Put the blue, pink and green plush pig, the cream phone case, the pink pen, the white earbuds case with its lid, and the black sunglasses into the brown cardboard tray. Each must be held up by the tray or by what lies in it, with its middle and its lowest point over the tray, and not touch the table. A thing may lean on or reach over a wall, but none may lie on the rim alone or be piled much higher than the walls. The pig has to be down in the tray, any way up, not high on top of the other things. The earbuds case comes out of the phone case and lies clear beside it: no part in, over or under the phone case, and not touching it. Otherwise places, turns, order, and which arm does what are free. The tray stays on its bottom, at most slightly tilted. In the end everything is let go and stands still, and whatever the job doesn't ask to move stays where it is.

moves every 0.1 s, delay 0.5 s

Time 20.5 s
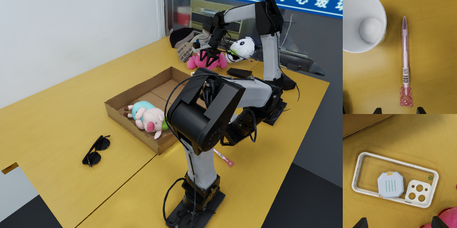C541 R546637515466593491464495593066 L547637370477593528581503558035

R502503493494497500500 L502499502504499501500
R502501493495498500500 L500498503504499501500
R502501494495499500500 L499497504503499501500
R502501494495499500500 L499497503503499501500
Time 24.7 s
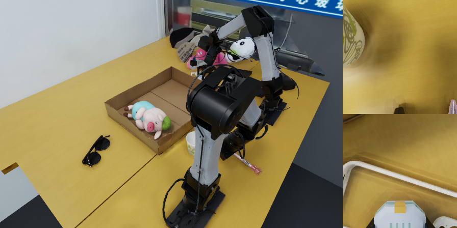C541 R542660511466593485460500592044 L544660376475592531580501560000

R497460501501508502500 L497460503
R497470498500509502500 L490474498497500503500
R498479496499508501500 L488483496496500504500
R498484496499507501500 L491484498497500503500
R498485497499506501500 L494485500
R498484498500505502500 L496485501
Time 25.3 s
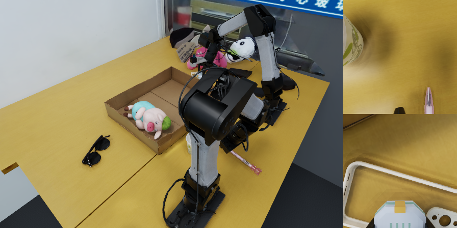C541 R542652512466593488465499594044 L546648379479591535580496560000

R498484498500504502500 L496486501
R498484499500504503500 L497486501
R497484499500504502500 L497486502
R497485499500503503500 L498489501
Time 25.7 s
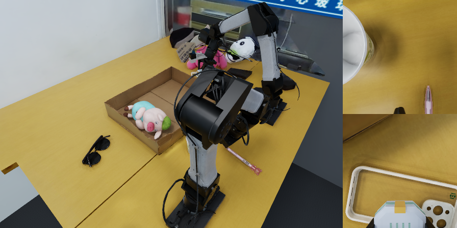C541 R542650511466594490471500596044 L544645379476592532580500561000

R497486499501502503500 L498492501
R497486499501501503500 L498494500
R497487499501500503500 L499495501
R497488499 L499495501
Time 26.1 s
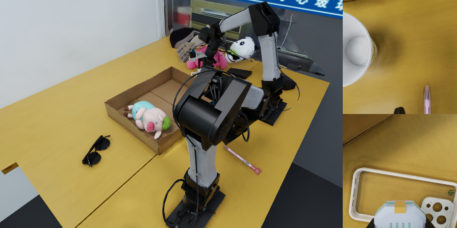C541 R542649511466594491475501597044 L543642379476592532580500561000

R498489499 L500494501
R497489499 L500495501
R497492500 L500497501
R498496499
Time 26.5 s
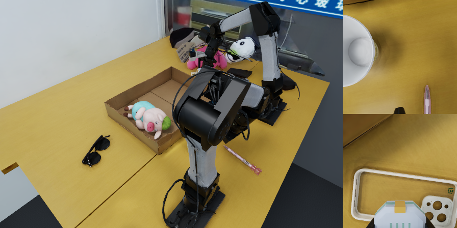C541 R542648511466594491476501597044 L543641379475592531580501560000

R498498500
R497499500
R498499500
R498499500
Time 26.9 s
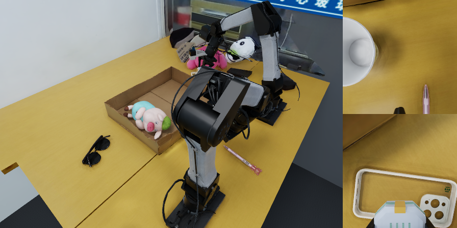C541 R542646511465593492476499597044 L543640379476592532580500560000

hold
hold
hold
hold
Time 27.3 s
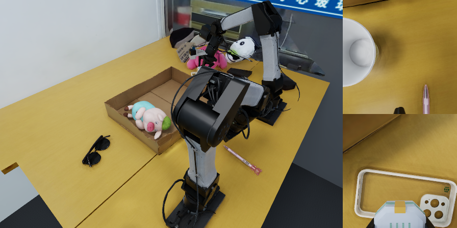C541 R542645511465593492476500597044 L543640379476592532580500560000

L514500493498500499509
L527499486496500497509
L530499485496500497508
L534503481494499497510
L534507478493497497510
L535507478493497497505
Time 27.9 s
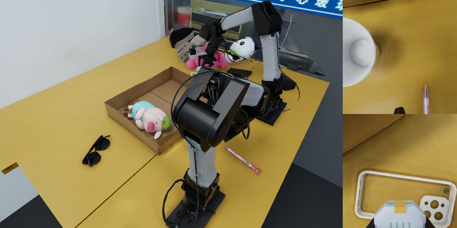C541 R541645511464593491476500597044 L544639379476592531580500560004

L532518479492496496512
L528528482491496495512
L524534484491496495506
L520541489493497495505
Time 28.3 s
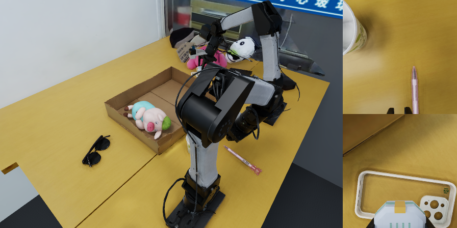C541 R541645511464593491476500597044 L555639374481594528582499558017

L514547491494498495505
L509542493495498497500
L508533496497499497500
L507525499499499497500
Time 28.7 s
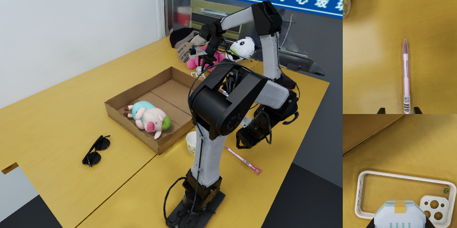C541 R541645511464593491476500597044 L563645370484596521580501560029

L504520499
L500518497
L499514496
L498512496
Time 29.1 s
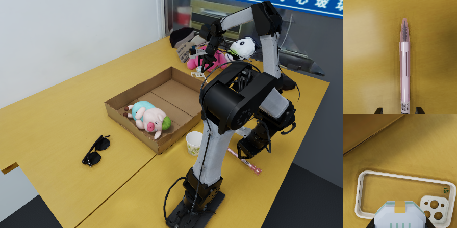C541 R541645511464593491476500597044 L565655368485598516580502560033

L498511495
L497511495
L497510494498499502494
L496510494498499502494
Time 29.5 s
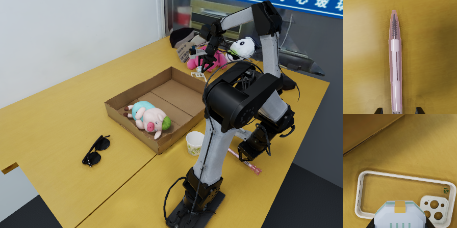C541 R541645511464593491476500597044 L567658369488598517580499560033

L496508495498499502488
L498505497499499501488
L500502499500500500488
L501501499500500500490
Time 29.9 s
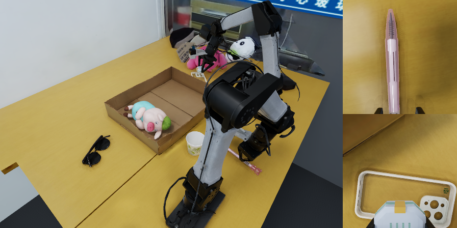C541 R541645511464593491476500597044 L567658369489598517580499560031

L500500499500500500492
L500500499500500500494
L500500499500500500494
L500500499500500500495
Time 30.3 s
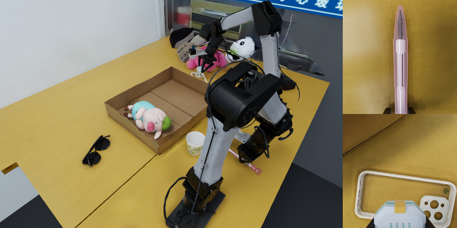C541 R541645511464593491476500597044 L566660368487598516579501561012

L500500499500501500504
L500481500
L500462500
L491443510
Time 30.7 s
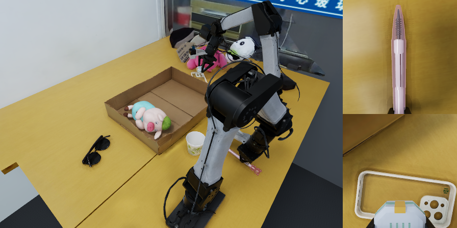C541 R541645511464593491476500597044 L566660368487598516579501562010

L485430521
L482448517
L482471508498502503500
L487489498497503504500
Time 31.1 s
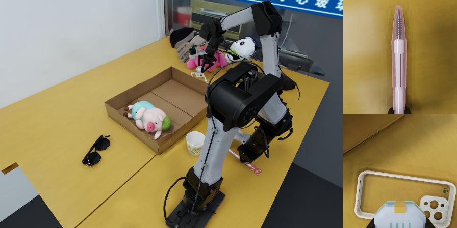C541 R541645511464593492476500597044 L566657368486598515579502561010

L493493498498503503500
L497493501
L498493502
L500493503
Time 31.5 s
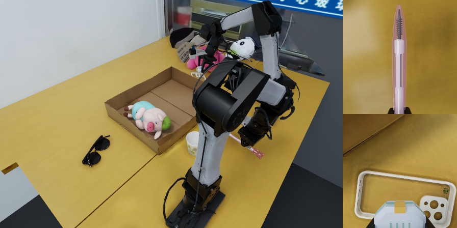C541 R541645511464593492476500597044 L564643373489598517578498563010

L501494503
L500496503
L500497502
L500498501
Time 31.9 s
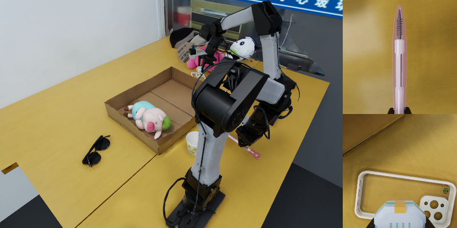C541 R541645511464593492476500597044 L562643372486598515580502561010

L500498501
L500498501
hold
hold
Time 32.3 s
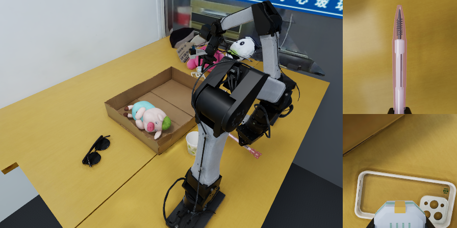C541 R541645511464593492476500597044 L562642372486598515580502560010

hold
hold
R499494500500507500500 L493491508501495500500
R498487500500513500500 L487482515500491500500
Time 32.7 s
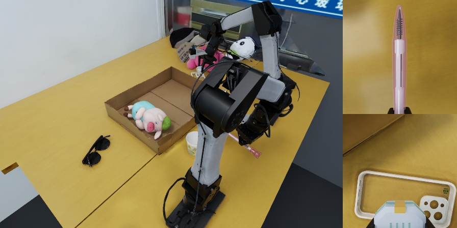C541 R541645511464593492476500597044 L562641373487598515580501560010

R495481498500519500500 L479478523500489500500
R493475497501522500500 L474479526500490501500
R493476497502520500500 L475487519499494502500
R491478496501521500500 L474490519498497502500
R489480496501523500500 L473490522498498502500
R489482497501521500500 L477491522
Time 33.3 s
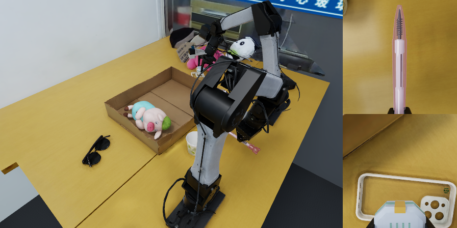C541 R540643510464593494486501599044 L558636379487598516573499568010

R484479496503522501500 L477493524498499502500
R480477497503523502500 L476497524497500502500
R480477498504521502500 L479500521496500502500
R476477497504523502500 L476500524497500502500
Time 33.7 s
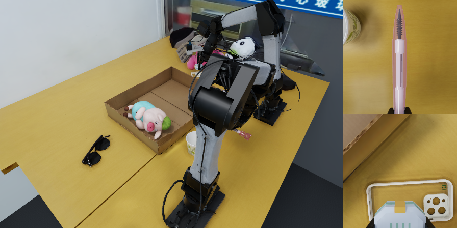C541 R537639508465594499501502600044 L551632386486598515568499573010

R473478495504524502500 L477499526497500502500
R475481496503523502500 L481500524497501501500
R475487494502523501500 L478500526497500501500
R477494495501525499500 L477501526496500501500
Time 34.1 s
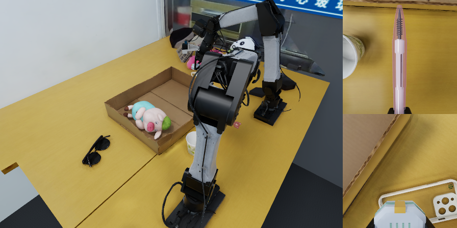C541 R531636504466594504518502598044 L542628395485598515564498577010

R482500496500523498500 L480501524496500500500
R483504495500524497500 L479503526496499500500
R485505497501525497500 L479505526496498500500
R487504500501523498500 L481506524496498500500
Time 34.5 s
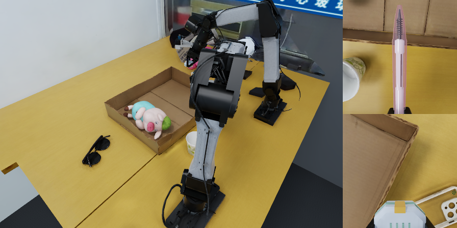C541 R521629500464592513535501594044 L535625404484598515561498579010

R487506499502523498500 L479509526497497500500
R488508499502525498500 L478511526496497499500
R489508501502523498500 L480511525497497499500
R490511501502523498500 L479516527497496499500
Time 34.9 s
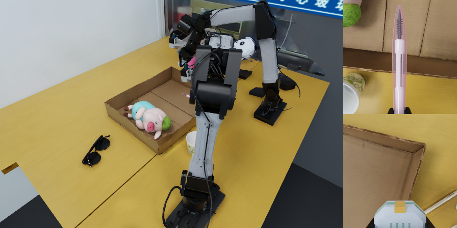C541 R513628496468593518552501585044 L527623413483598514558498582010

R492513502502524498500 L479521526497495499500
R494512503503522498500 L483521524497495499500
R494515502503523498500 L483530523497493499500
R494518502503524498500 L485536522497492499500
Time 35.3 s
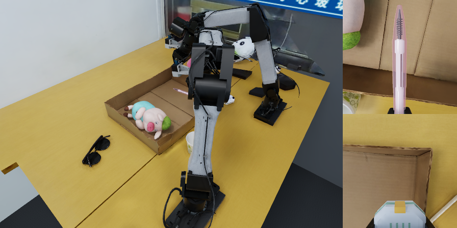C541 R506630493473593524568502573044 L517623423482598513552499586010

R496516504503522498500 L488536519498493499500
R497520505503523498500 L492542517499491499500
R499523505503525498500 L495546515501490499500
R500520506504522498500 L498542512501492499500
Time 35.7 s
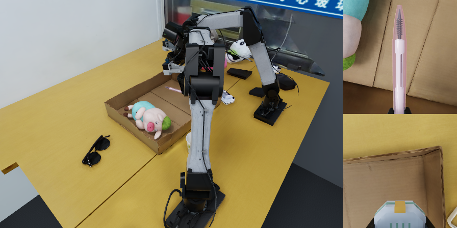C541 R503633491477594527579501561044 L511626429481598510547500588010

R501526506504523498500 L499547508500494499500
R503529506504524498500 L500546506500496499500
R503523507505520498500 L501539505
R505523508505516498500 L501536505
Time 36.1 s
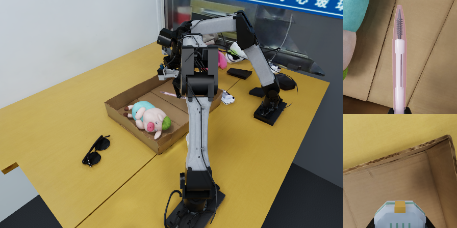C541 R499638490483594530589502545044 L507634433481598508540501592010

R505519508505513498500 L501533506
R504518509505511499500 L501533503
R505520508505509498500 L501533502
R504519508505507498500 L501530501
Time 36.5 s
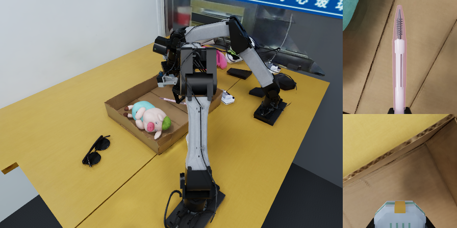C541 R498647489491594532597501525044 L507644434481598507536501593010

R505518507505505497500 L501528501
R507518507504503496500 L501528500
R508519507504502496500 L501529499
R508518507504502496500 L501527499
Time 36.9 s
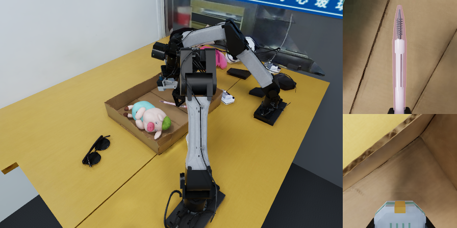C541 R498651489493594533599502517044 L507649435481598508536499593010

R508517507504502496500 L501526499
R507516507504502496500 L501525499
R508515507504502496500 L501523498
R508514507504502496500 L501523497497499500500
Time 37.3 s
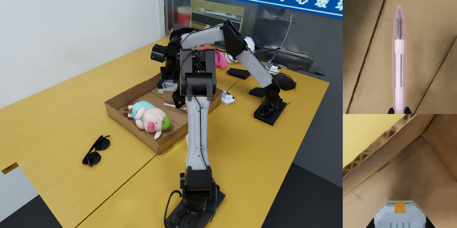C541 R498653489493594533599502515044 L507651435481598509536499593010

R509513506504502496523 L501522497497499500523
R509511507504502496523 L501521496497499500523
R509511506504502496516 L501521496497499500516
R509510506504502496500 L501520496497499500500
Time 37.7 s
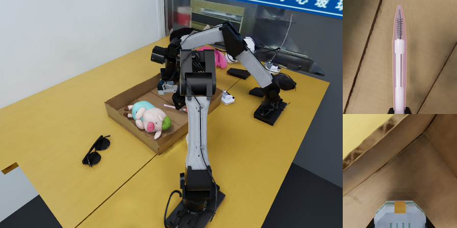C541 R497655489493594534599502515044 L507653436481598509536498593010

R508509506504502496500 L501517497497499500500
R505507504503501497500 L501510499
R503504503 L501503500
R502501501
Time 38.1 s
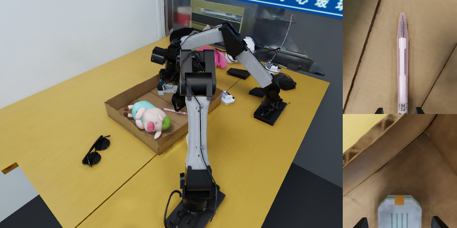C541 R498656489493594535599502515066 L507654435481598508535499594032

hold
L500498500
L500498500
L500498500
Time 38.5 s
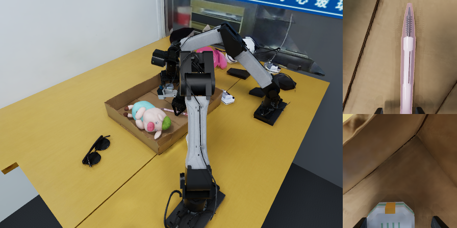C541 R500658491497593537599498513066 L507658435481598506534501594033

L500498500
L500498500
L500498500
L500498500
L500498500
L500498500
L500498500
R499489500 L499478500500504500500
R499479500 L499458500500507500500
R498466500 L496441498501515501507
R498454500 L493429497504522502507
R500448500499500501500 L486431488504526502509
R503446499498500500500 L479439483502529503506
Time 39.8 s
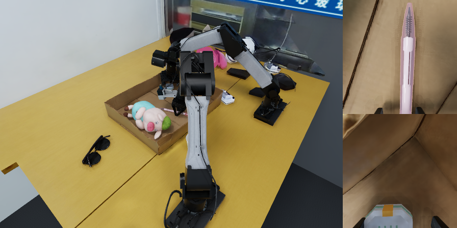C541 R500658491497593538599498513066 L507659434481598505534502594033

R508448500497501499506 L473455478501529503508
R512453500496501498506 L472468473499529502505
R515467499495501497500 L480481476498525501500
R519475500494501496500 L480485478500524500506
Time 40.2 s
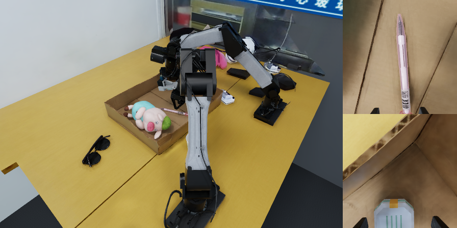C541 R498648491496592538599499513066 L505639433481597512551499586043

R522479503494501496500 L479487478502524500506
R522476506494501497500 L476488478503524500500
R523476509495501499508 L471487480506523500505
R524475509495500500508 L471489482507523500505
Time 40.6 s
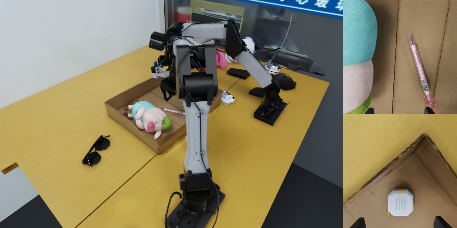C541 R497634491493592538599501514071 L495630426480597516567502574049

R526475509495500501505 L471493482506523500500
R521475506496499502500 L479494490506519500500
R521478507497499503500 L480496491507519500505
R522483507497499503500 L478498489507519500505
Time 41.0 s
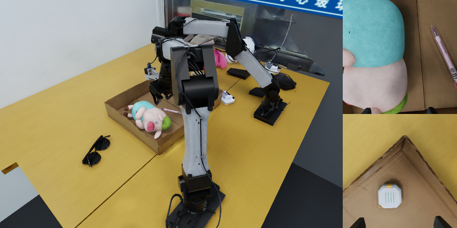C541 R503632493499594534599497511074 L486628416483597516579503561056

R524486509496499503500 L474499484507520500500
R516484509497499504500 L477496489508516501500
R514485510498499505506 L478497490508518501500
R514488509499499505506 L477498490508519501500
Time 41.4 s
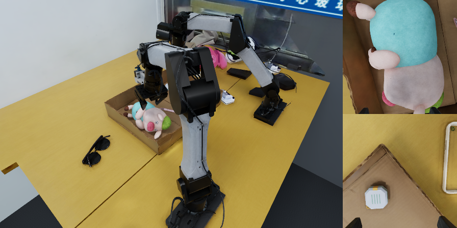C541 R510629495501595530599495510078 L476628407487597519588502548062

R519491509498499505500 L473500487508520501500
R514489509499499506500 L477499490508516501500
R513488511499499506500 L478500490508518501509
R513489511499498506500 L477502490508520501508
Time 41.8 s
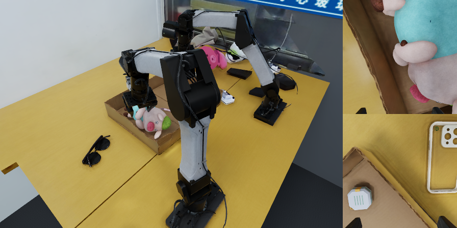C541 R516629498503596528599494510081 L468630399489597521592501540064

R516492511499498506500 L473504486508521500505
R514491509499499505500 L477505490507518500500
R512491510500499506505 L478508491507519500505
R512492510500498506505 L476506491507520500500
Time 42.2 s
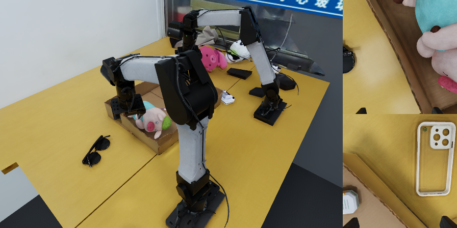C541 R523631500504596526599494509083 L459631392492597524596500530067

R516495510499498505500 L470505487508521500500
R513492510499499505500 L473502490508517500500
R511493510499499506500 L475502490508518500505
R511495509499498506500 L476502490508520500505
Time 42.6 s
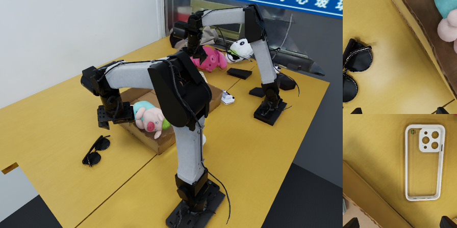C541 R529632503504597525599494509085 L451633384496596527598499518074

R514497509499498505500 L474503489508520499500
R511495509499499505500 L477503489507517499500
R506495507500499506507 L483503492507515499500
R502495505500499506507 L488501496507514499500
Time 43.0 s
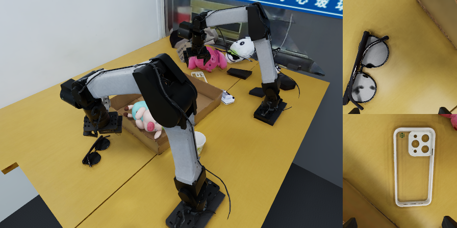C541 R534635505504597523599494508088 L441636377499596529600499505078

R501495503499498506504 L489500498507512499500
R500493504500499505500 L489500498507510498500
R500492504500499505500 L492500500507509498500
R500492503500499505500 L494500501507508498500
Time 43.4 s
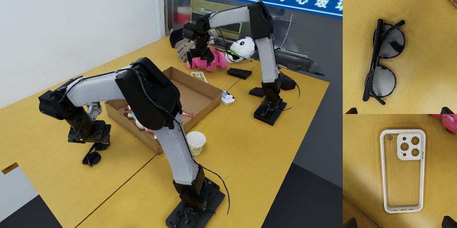C541 R540638507504598521600494508092 L432638370504595530600499491081

R501492503500499505500 L495500502506507498500
R501492503499499505500 L495500503506506498500
R501491503500499505500 L494500502506506498500
R500490503500499505500 L495500503506505498500
